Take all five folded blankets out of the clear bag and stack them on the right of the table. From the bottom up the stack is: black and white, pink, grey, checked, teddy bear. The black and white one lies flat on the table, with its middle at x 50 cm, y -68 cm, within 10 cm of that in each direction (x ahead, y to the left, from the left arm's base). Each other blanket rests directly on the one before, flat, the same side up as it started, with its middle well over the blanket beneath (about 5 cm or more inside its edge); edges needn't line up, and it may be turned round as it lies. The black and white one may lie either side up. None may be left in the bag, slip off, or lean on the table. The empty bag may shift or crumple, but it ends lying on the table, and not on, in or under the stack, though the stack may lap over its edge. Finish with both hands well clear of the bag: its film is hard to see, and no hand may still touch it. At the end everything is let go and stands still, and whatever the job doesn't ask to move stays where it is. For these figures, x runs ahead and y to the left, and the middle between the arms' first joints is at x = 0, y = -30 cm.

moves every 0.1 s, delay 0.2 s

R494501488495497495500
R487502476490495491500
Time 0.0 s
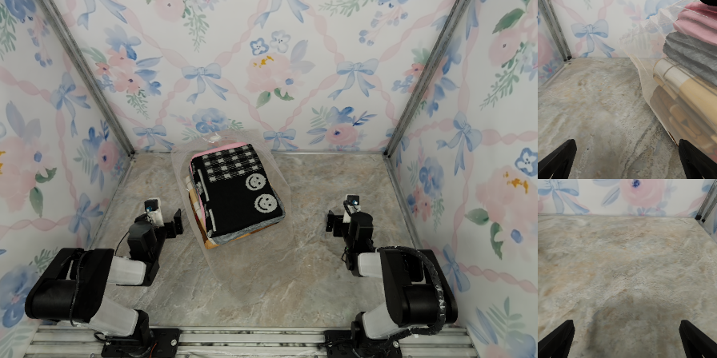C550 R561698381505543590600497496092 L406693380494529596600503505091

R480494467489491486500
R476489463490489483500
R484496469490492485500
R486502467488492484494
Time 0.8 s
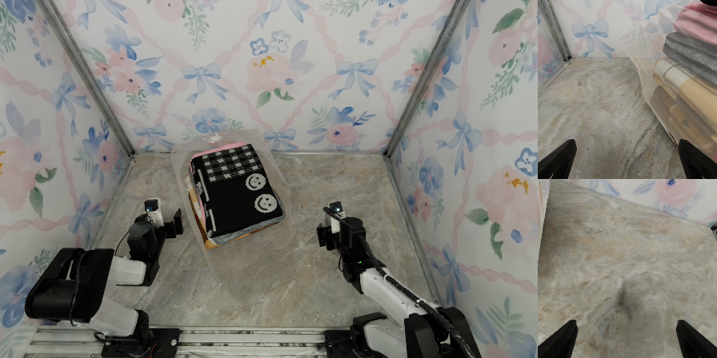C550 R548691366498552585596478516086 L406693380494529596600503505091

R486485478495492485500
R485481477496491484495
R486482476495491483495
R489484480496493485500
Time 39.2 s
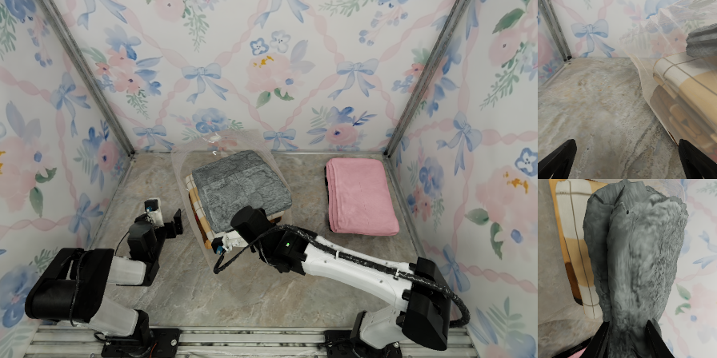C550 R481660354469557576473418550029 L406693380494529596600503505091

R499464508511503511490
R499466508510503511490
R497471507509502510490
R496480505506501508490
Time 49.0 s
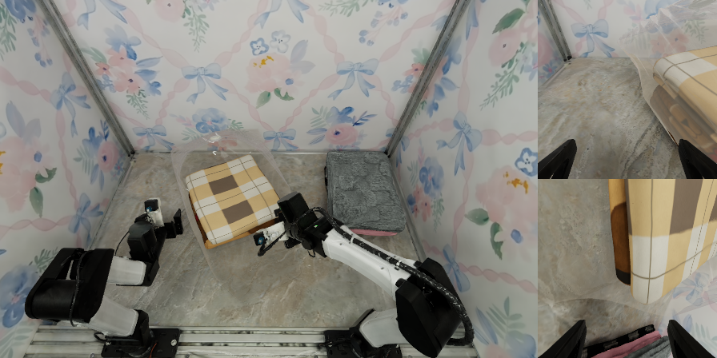C550 R502685362473577558469436571071 L406693380494529596600503505091

R452500487506500502500
R470498494505502502500
R487497503505504502500
R497496508504505501500
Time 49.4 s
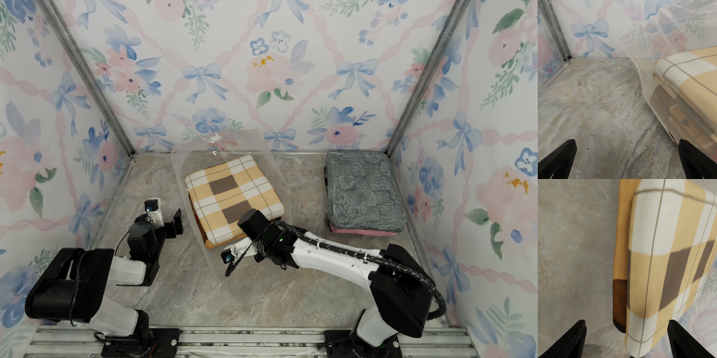C550 R481687353467576556462435566071 L406693380494529596600503505091

R500497509504504501500
R500498508503503501500
R499498507503503501500
R500498507503503500500
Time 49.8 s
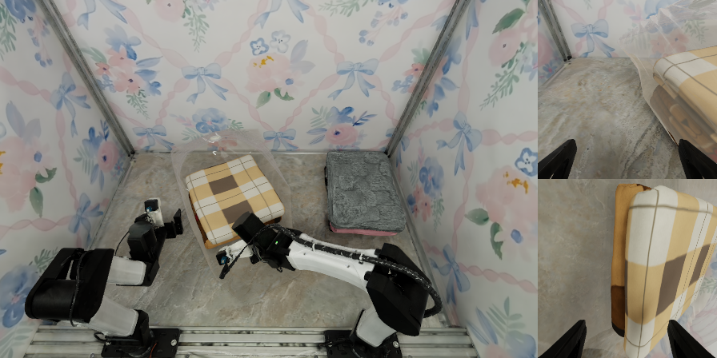C550 R479686353467575558464434566071 L406693380494529596600503505091

R500499506503502500500
R500500505
R499499503
hold
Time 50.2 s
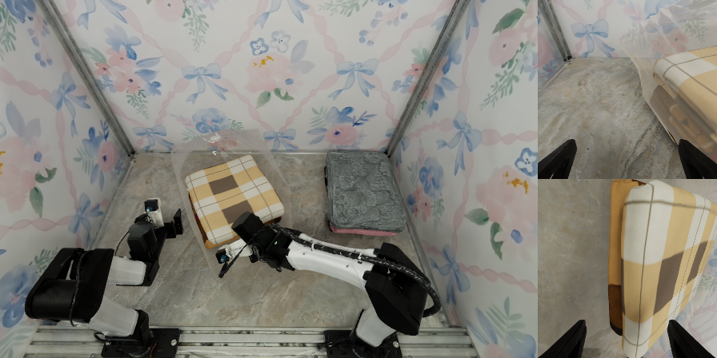C550 R479686354468574560465432565071 L406693380494529596600503505091

hold
hold
hold
R493503512
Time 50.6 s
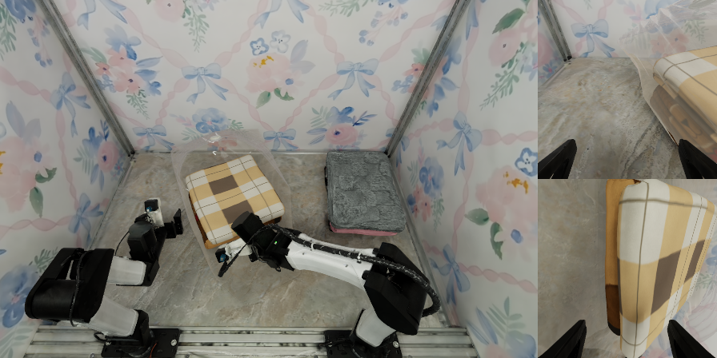C550 R479686355468573561466431564071 L406693380494529596600503505091

R485506525500500500500
R484506524
R485507526
R484506525
R483505526
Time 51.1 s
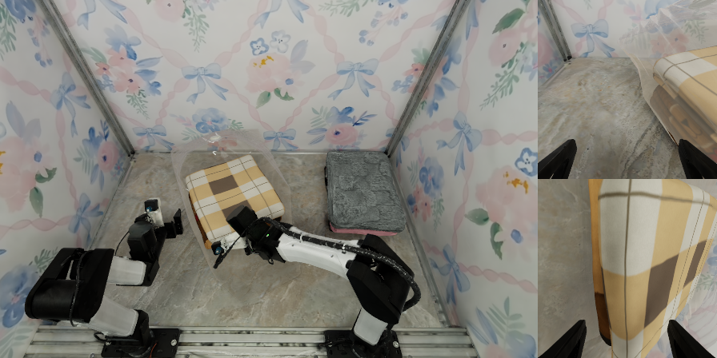C550 R475689362471573562467432565071 L406693380494529596600503505091

R484507524500498501500
R492507511499498501495
R495505503500498501495
R499502498500498501486
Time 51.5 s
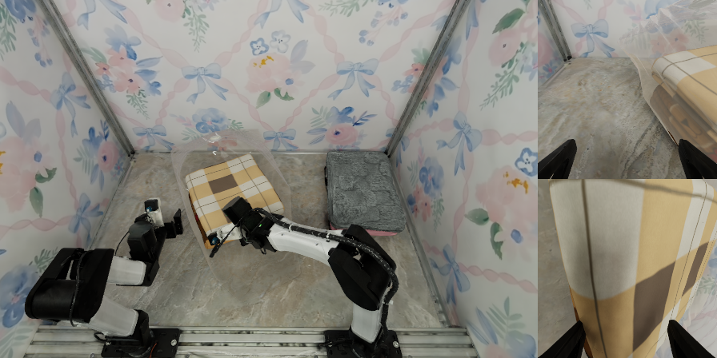C550 R472691369471573562467432565070 L406693380494529596600503505091

R500503496500498501488
R500503495500498501460
R501503496500498501460
R500500498501499501460
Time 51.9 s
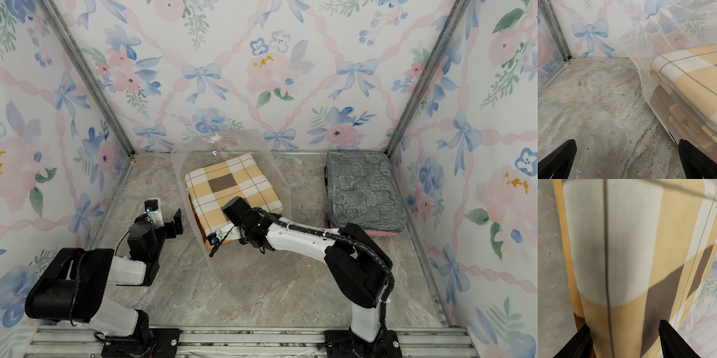C550 R471692369471574561466432566049 L406693380494529596600503505091

R503501496500499500461
R504491495503499501462
R505480495506499503463
R508462493510499505463
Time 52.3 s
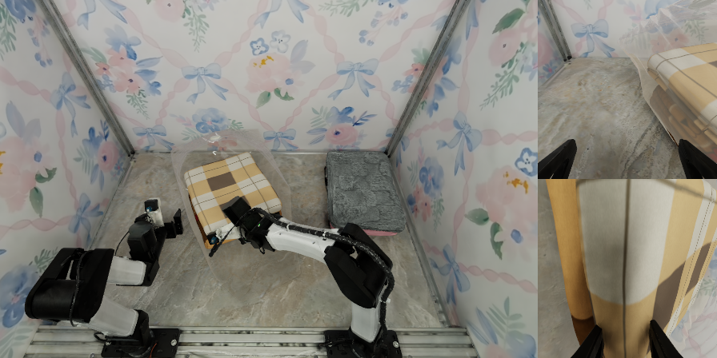C550 R471692370470572562468431565037 L406693380494529596600503505091

R509446491514500507490
R512435490517500508465
R512429489519501509467
R513423490521502511468
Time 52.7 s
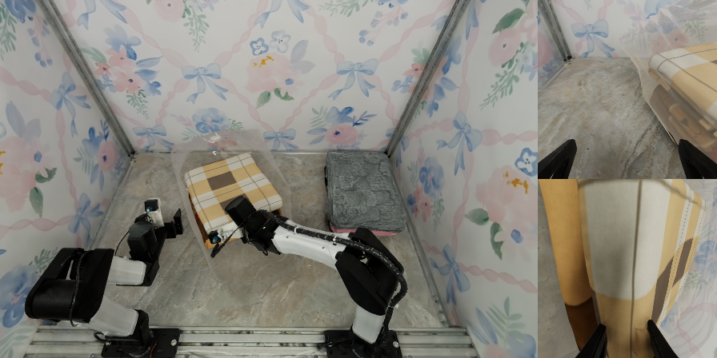C550 R473684369468567567470426560032 L406693380494529596600503505091

R513417493522503513468
R511418495522503514490
R510419497522503514490
R507436499518502512490
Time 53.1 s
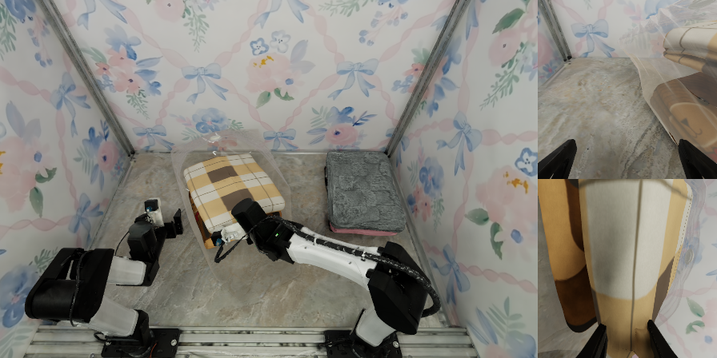C550 R477668364464556575473417549032 L406693380494529596600503505091

R504451501514502511490
R502462503511502510490
R501467503510502509490
R500467503510502510490
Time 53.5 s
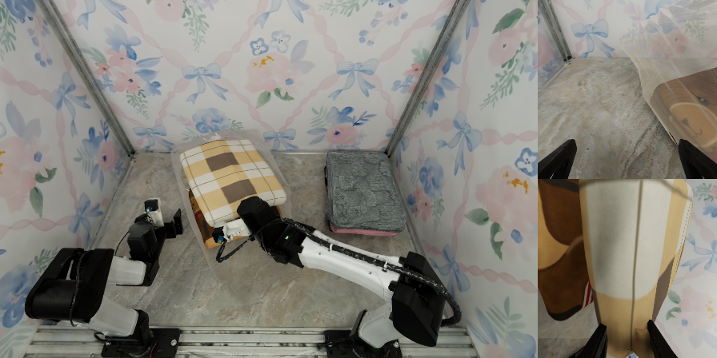C550 R478661363463550579475413543032 L406693380494529596600503505091

R500466503510502510490
R500467503509502510490
R498468503508501510490
R497475503506501508490
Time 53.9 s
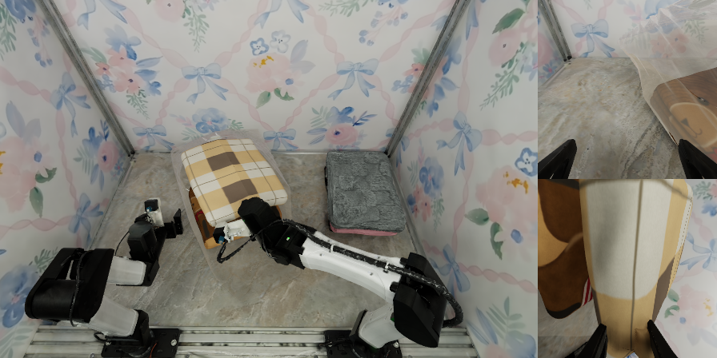C550 R479659363464548580475412541032 L406693380494529596600503505091

R496485503504500506490
R496495502502500503490
R496500501
R497502500
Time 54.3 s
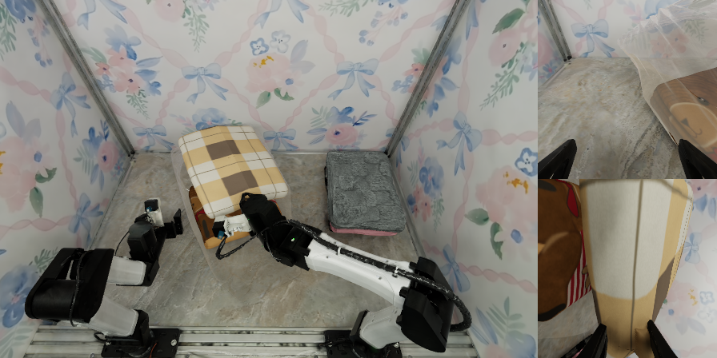C550 R479652363462540584483408535032 L406693380494529596600503505091

R498504500
R499505500
R499505500
R499504500
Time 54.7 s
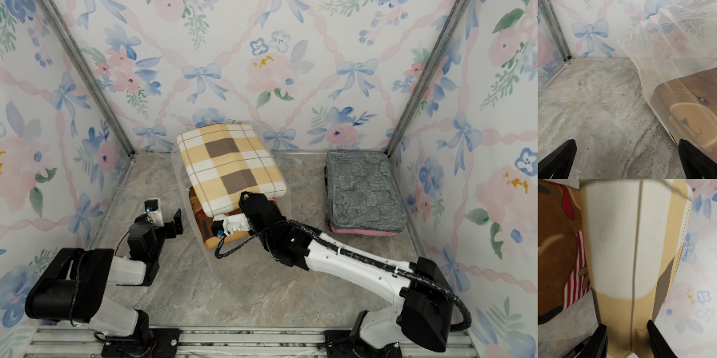C550 R478651364461538584484408534031 L406693380494529596600503505091

R499504500
R499504500
R499504500
R499504500
R499504500
R500503500
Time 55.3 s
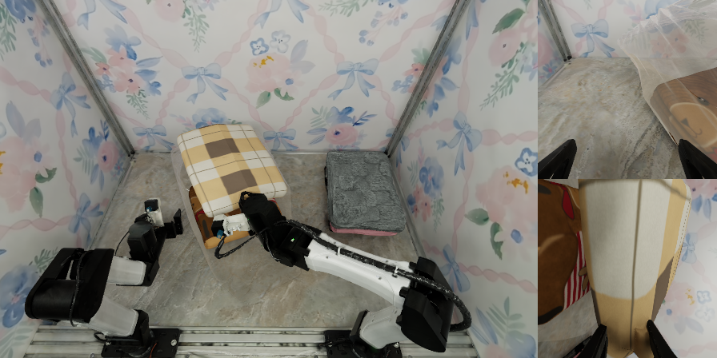C550 R478651364461538584484408535031 L406693380494529596600503505091

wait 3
R514501502499502499490
R529502504499504499490
R542501505499505499490
R552495506500507500490
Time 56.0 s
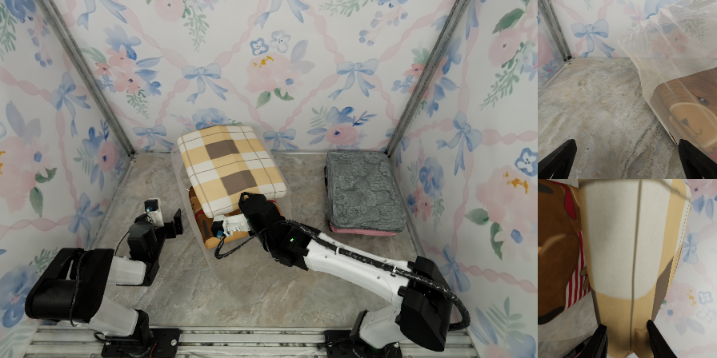C550 R479653364462539584483408535031 L406693380494529596600503505091

R552488505501507502490
R548487504502506502490
R547491503501505502490
R545496502500504500490
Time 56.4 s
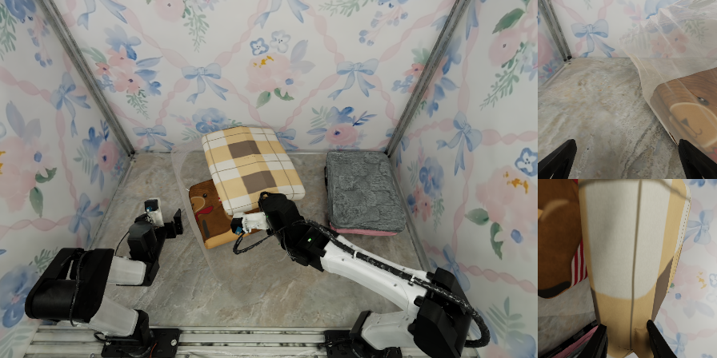C550 R494654366469541586485409538031 L406693380494529596600503505091

R545498502499504499490
R545498502499504499490
R543497501500504500490
R543497501500504500490
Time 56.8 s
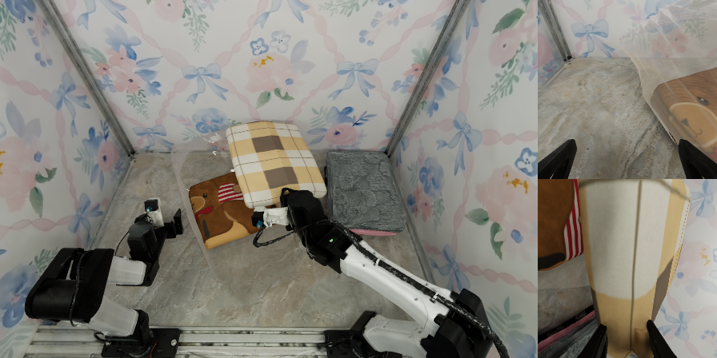C550 R509653369476540589489408538031 L406693380494529596600503505091

R543497501500503500490
R541497502500503500490
R541497501500503500490
R539497501500502500490
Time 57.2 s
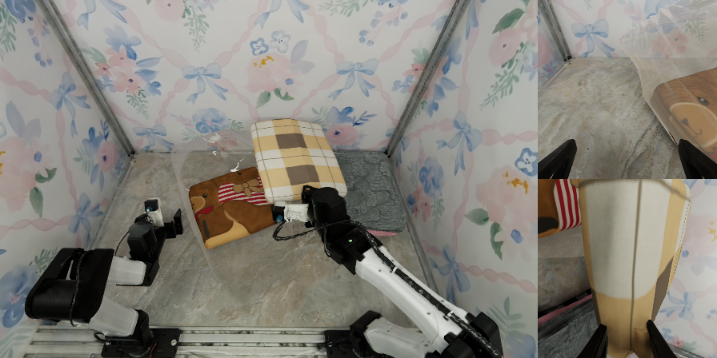C550 R524653371483540590493408539031 L406693380494529596600503505091

R538497501500501500490
R538497501501501500490
R538497501501501501490
R536496501501501501490
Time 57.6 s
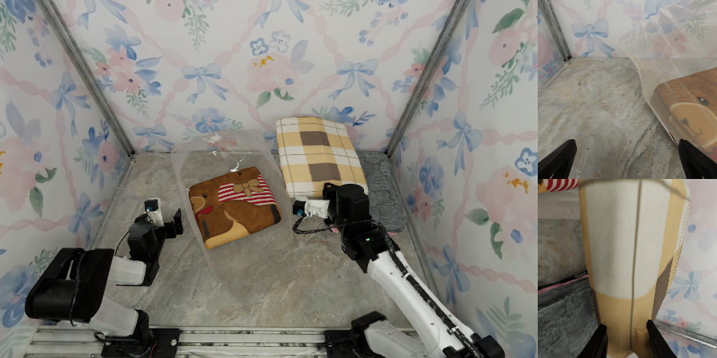C550 R539653373491540591496408540031 L406693380494529596600503505091

R535496502501501501490
R535497501501501500490
R534498501500500500490
R532507500498500500490
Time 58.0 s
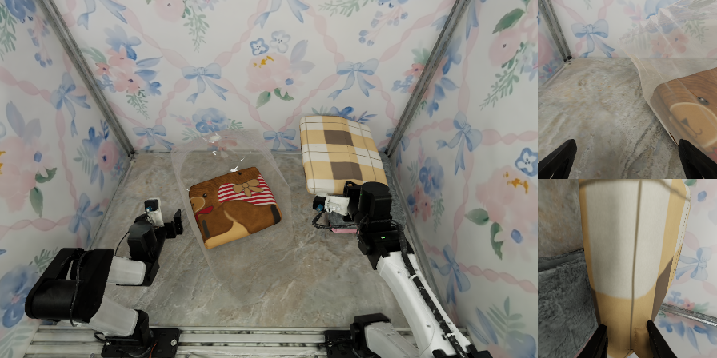C550 R555654374500541591500409541031 L406693380494529596600503505091

R529516500495500500490
R524523500492499501490
R512534497489498501490
R502541493487497502490
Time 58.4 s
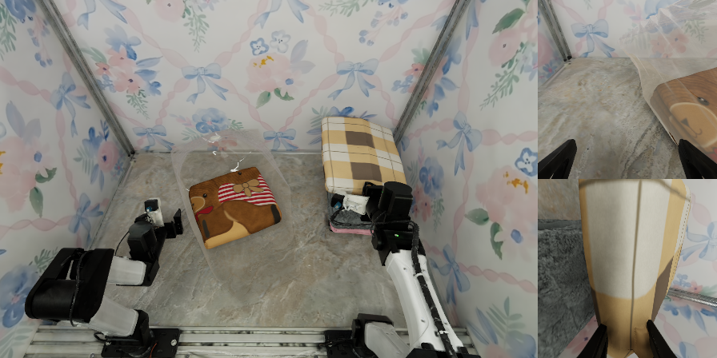C550 R569656375507543590503410543031 L406693380494529596600503505091

R495540490487496502490
R494541490486495502490
R494541491486496502490
R494539492487496502490
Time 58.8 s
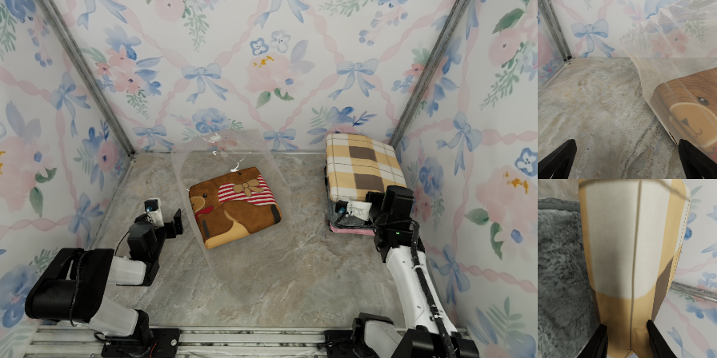C550 R572667373508554584504416553031 L406693380494529596600503505091

R495541490487497502490
R495527493489497503518
R495514497492498503518
R495506494492498503533
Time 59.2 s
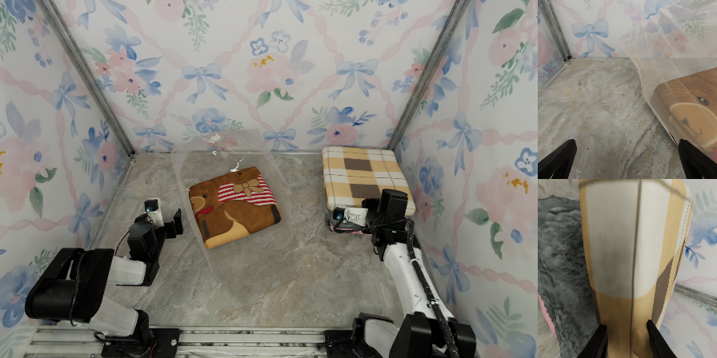C550 R572676372507561579503421561031 L406693380494529596600503505091

R494502490491498503517
R492497478489498503526
R489497467485498503517
R477498466486496502513
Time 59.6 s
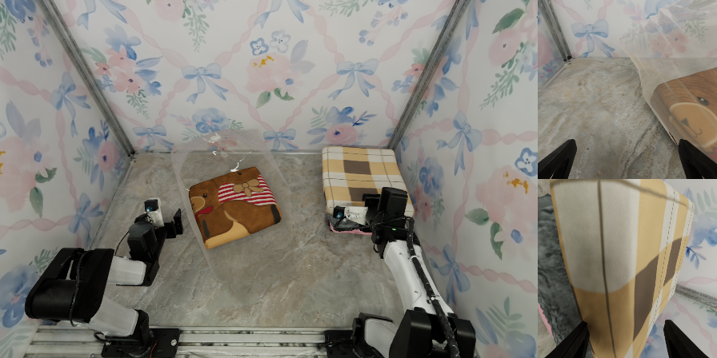C550 R572674373507562578503421562072 L406693380494529596600503505091

R470505469486494502505
R468516472485494503500
R480522475484497503500
R485520478486499503500
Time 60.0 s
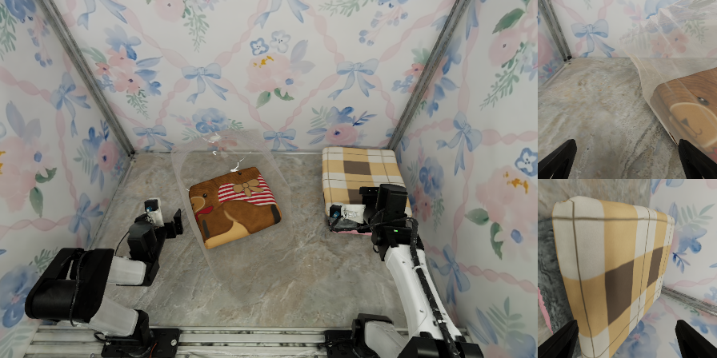C550 R566667370503560580499420560085 L406693380494529596600503505091

R487517480487499503500
R485516481488498503500
R487515482488498503500
R489516482488498503500
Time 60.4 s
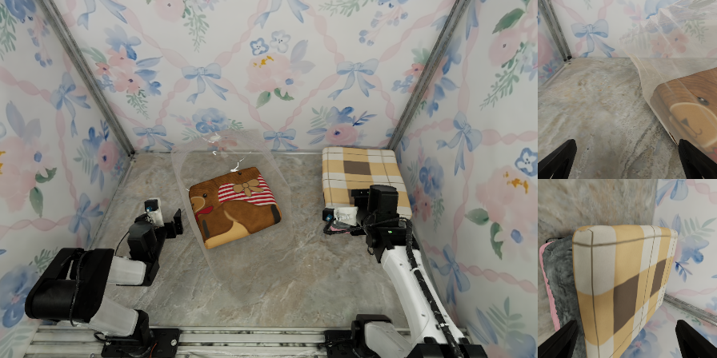C550 R560668369501562578497422562085 L406693380494529596600503505091

R490515482489499502500
R489516482489498502500
R489516482489498502500
R493516482488499502500
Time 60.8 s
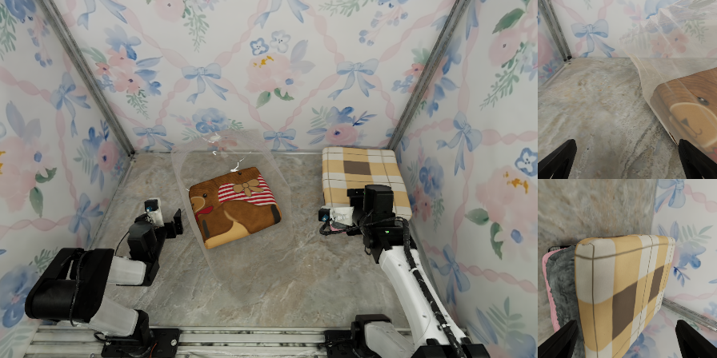C550 R556667369498562579496421562085 L406693380494529596600503505091

R496517483488500502500
R498517483488500502500
R499518483488500502500
R499518483488500502500
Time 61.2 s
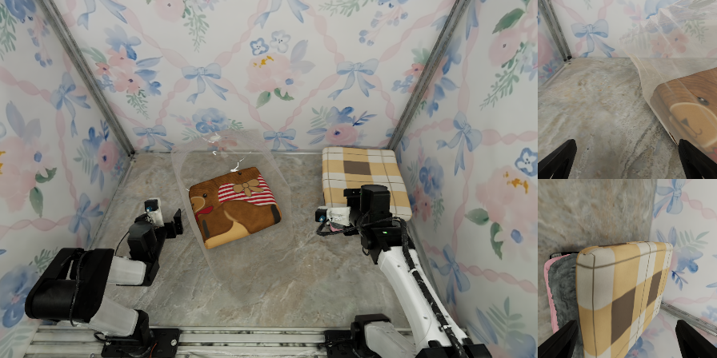C550 R555667369497562579496421562085 L406693380494529596600503505091

R499518483488500502500
R499517484489500501500
R499515485490499501500
R499513487491499501500
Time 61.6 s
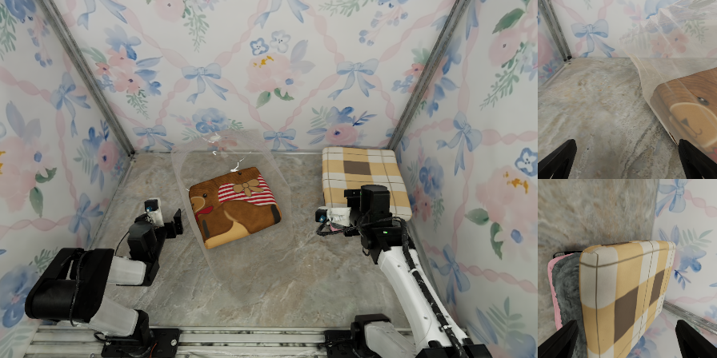C550 R555667368498563577497423563085 L406693380494529596600503505091

R499511490493499501500
R499507493496499500500
R499505496
R500503498
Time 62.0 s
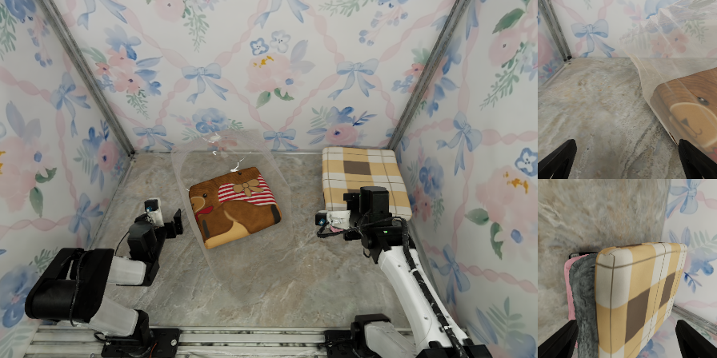C550 R555670365497568573497427568085 L406693380494529596600503505091

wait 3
R497503502
R488505507499498500500
R473510513499496500500
R457514521499494499500
